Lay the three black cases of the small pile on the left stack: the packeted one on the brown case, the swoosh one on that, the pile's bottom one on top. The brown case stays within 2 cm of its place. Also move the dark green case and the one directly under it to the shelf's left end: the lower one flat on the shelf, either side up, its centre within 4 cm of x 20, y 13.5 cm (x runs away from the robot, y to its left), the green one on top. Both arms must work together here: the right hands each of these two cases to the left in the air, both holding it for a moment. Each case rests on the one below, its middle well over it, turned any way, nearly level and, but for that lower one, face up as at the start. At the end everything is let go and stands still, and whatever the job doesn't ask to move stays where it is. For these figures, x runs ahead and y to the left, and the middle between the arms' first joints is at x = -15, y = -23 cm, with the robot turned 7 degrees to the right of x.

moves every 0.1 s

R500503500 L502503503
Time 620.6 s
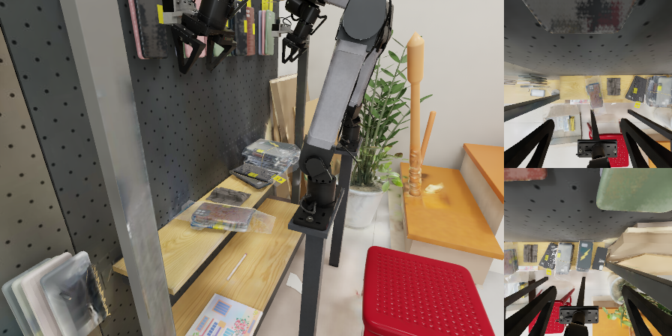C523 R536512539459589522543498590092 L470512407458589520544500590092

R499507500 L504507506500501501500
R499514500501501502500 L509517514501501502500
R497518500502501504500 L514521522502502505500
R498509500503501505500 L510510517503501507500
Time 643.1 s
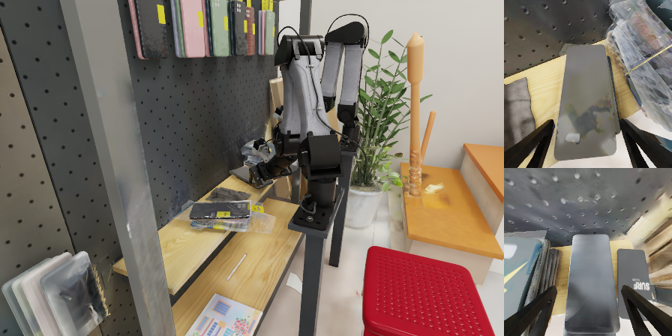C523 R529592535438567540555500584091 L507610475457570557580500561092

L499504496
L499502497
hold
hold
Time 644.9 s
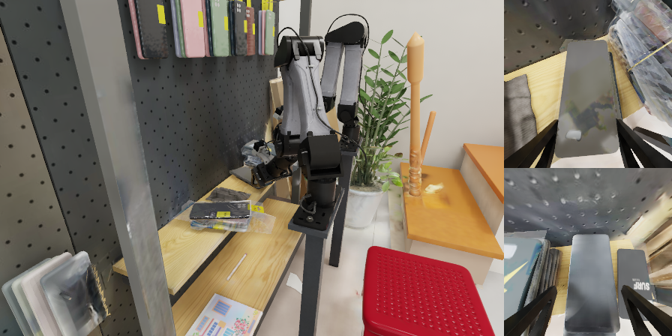C523 R529592535438567540555500584091 L507611474457571556580500561075

L495475494501499500490
L492471480500493500490
L491473468499488500490
L493484467497488500490
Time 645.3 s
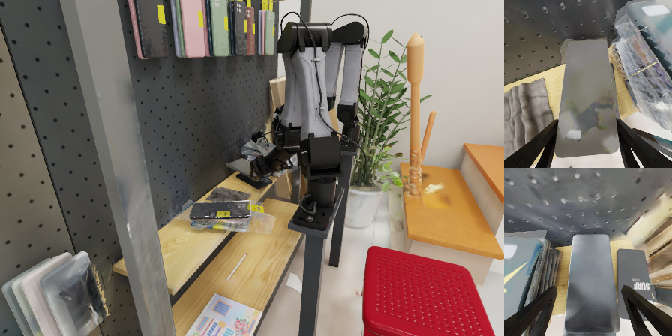C523 R529592535438567540555500584091 L505602470455570556577498564075

L489489461496483500490
L486488457497480501490
L486488460498480501490
L484487457499478502490
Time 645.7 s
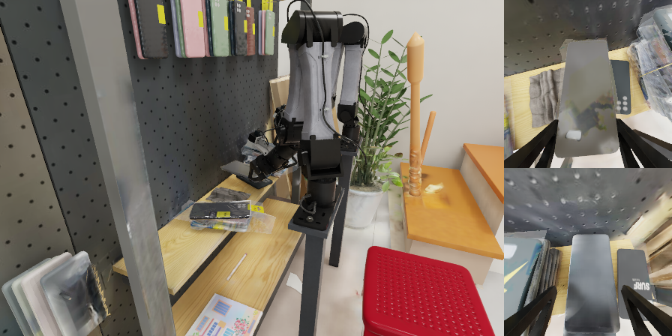C523 R529592535438567540555500584091 L503598460448571548566498575075

L482489455500476502490
L484492459499479502490
L482493456500477502490
L481493454501476502490
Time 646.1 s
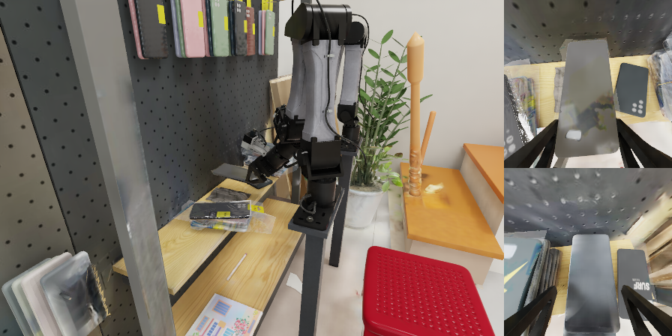C523 R529592535438567540555500584091 L500596450441571539551496586075

L484494461501480502490
L483495459502478503490
L481497457503477503490
L484497463502481503490
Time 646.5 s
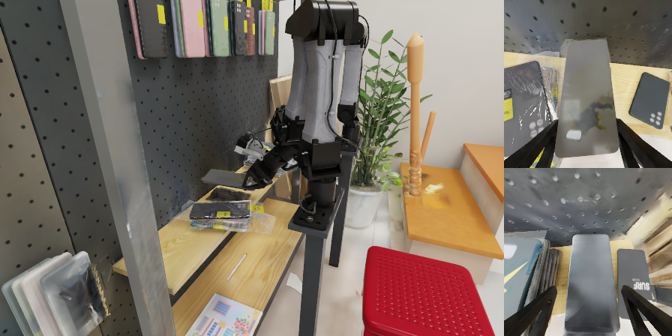C523 R529592535438567540555500584091 L495595439435570529533492594075

L483497461503479504490
L482496462504479505490
L484496467503482505490
L486497469502483505490
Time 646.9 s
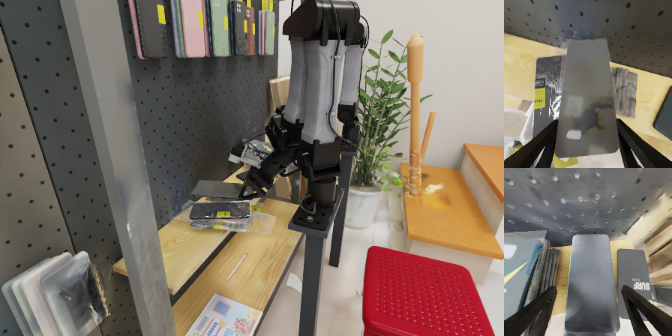C523 R529592535438567540555500584091 L492597428431571517517492598075

L488496476502486506490
L489498474501486505490
L493501476498489504490
L496504480496492503490
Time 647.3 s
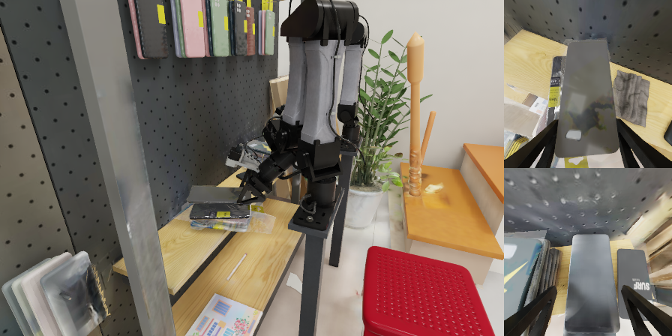C523 R529592535438567540555500584091 L490598422430570511507491599075

L498505483495495502490
L498505484495496502490
L498504486495496503490
L499504487494497503490
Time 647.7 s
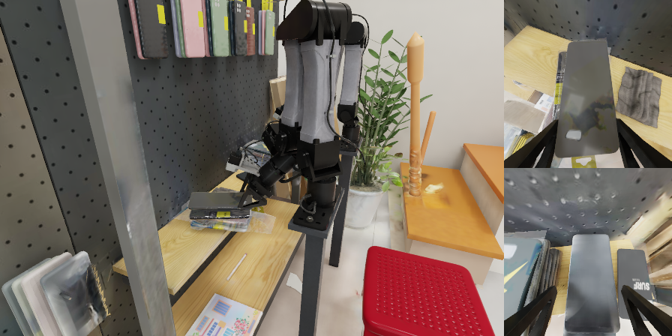C523 R529592535438567540555500584091 L491600419431572507505495600075

L499504487494497503490
L499502488494497503490
L498500490496498503490
L498499492496498503490
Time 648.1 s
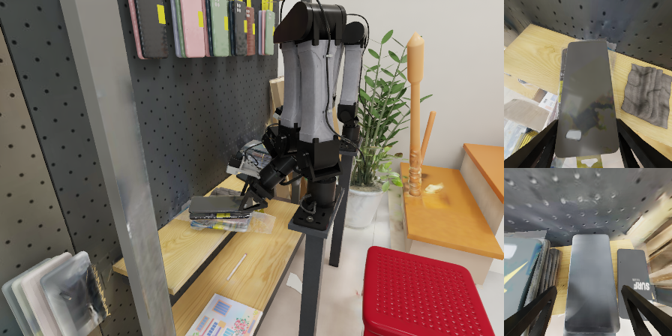C523 R529592535438567540555500584091 L491602418431572504504498600075

L498499492497498503490
L498499493497498503490
L498499493497498503490
L498499493497498503490
L498499494497499503490
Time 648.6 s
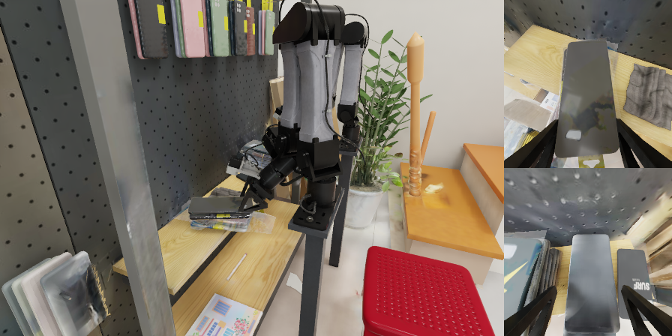C523 R529592535438567540555500584091 L491602417431572503503500600075

L499498495498499502490
L499498497
L499499498
hold
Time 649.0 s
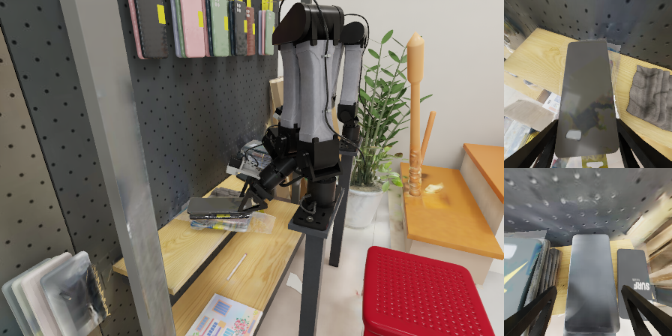C523 R529592535438567540555500584091 L490602416429571501502501600075

hold
hold
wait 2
L500499501500500500519
L500499501501500500519
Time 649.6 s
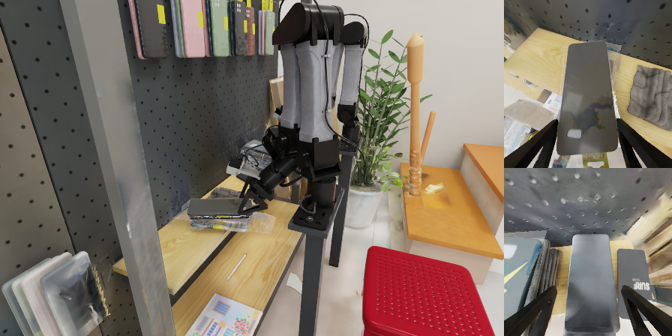C523 R529592535438567540555500584091 L490602416429571501502501600085

L500499501501500500513
hold
hold
hold
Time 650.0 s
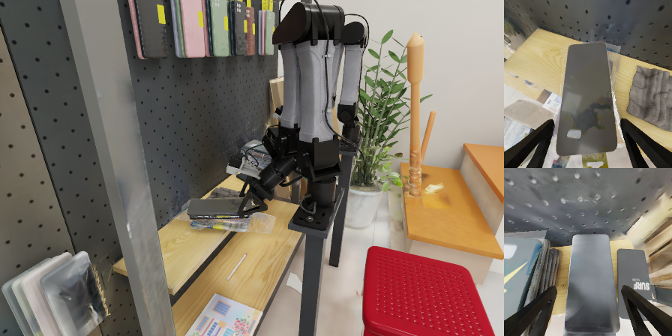C523 R529592535438567540555500584091 L490601416429571501502501600092

hold
hold
L502492501500502500500
L503483502500504500500
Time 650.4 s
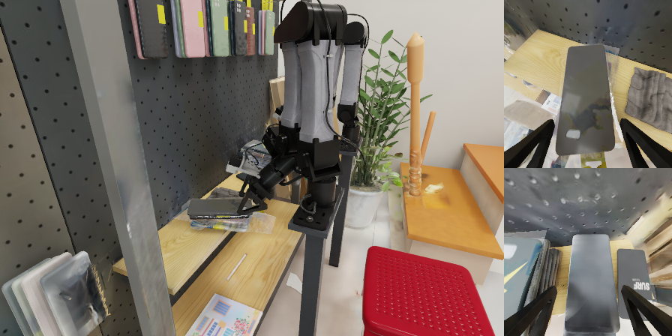C523 R529592535438567540555500584091 L490599417428569503502498600092

L505481511499508500500
L510488515494512498500
L515501523490516497500
L514503534492517497500
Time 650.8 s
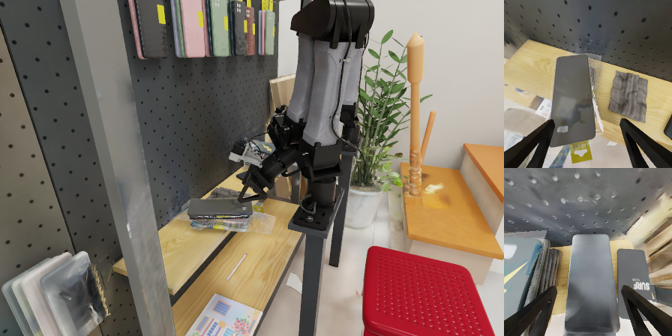C523 R529592535438567540555500584091 L492594424427568512513496599092

L511503538495516499500
L510504540496516499500
L510504544497517499500
L509502548500518500500
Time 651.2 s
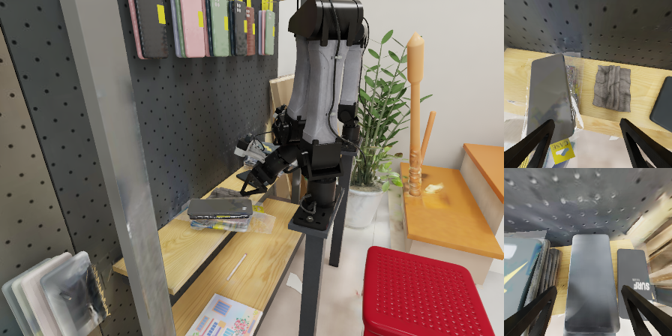C523 R529592535438567540555500584091 L495595433430568519527501596092

L510502554502519500500
L512504556503520499500
L512504555503520499500
L513505557504521499500
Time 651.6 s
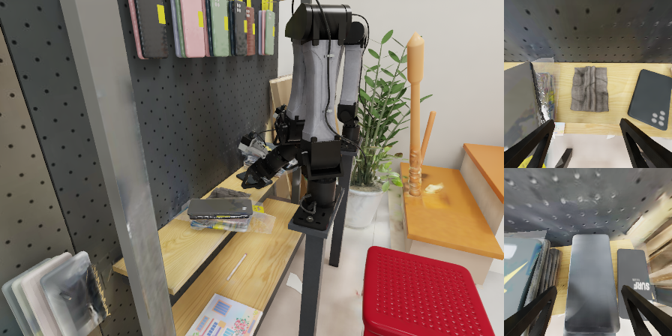C523 R529592535438567540555500584091 L497596446433568530542501591092

L514506558504521499500
L514508556504521499500
L514508558504521499500
L515510558504522499500
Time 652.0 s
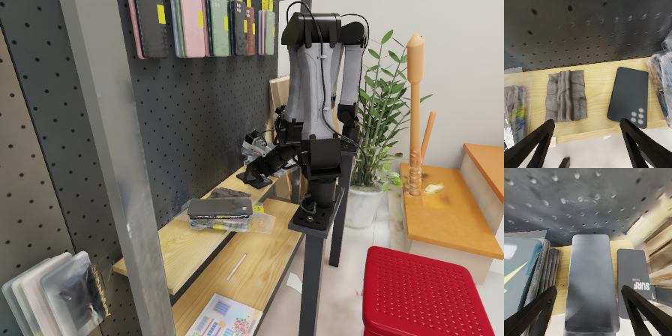C523 R529592535438567540555500584091 L499599459438567541556501583092

L516511556504522499500
L516511552504521499500
L515509545504519498500
L514508540504516498500
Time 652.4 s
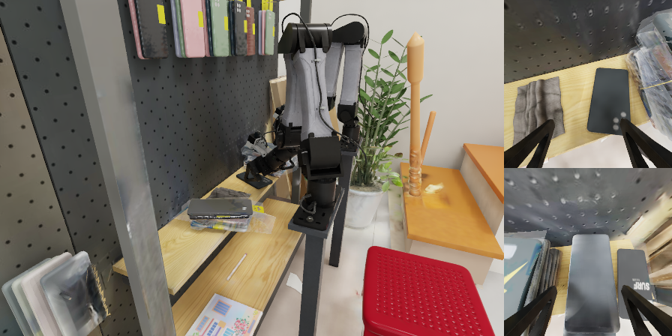C523 R529592535438567540555500584091 L501602470445567550568500574092

L513507535504515498500
L512507530504513499500
L511507526503511499500
L510506524503510498500
